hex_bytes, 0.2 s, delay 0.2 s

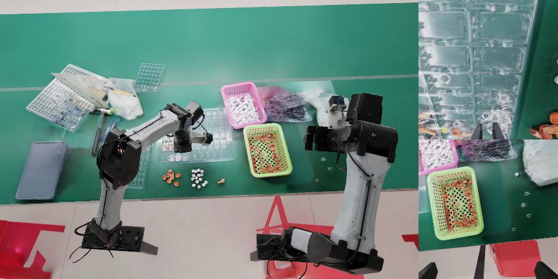R 333 655 341, 2 89 45, 100 1 -7, 95. L -105 925 439, -1 100 -2, 8 -1 -100, 12. Camera 976, 0 89 46, 100 0 0

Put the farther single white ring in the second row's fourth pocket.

8008008008008008000008057987E87F97FA802E74
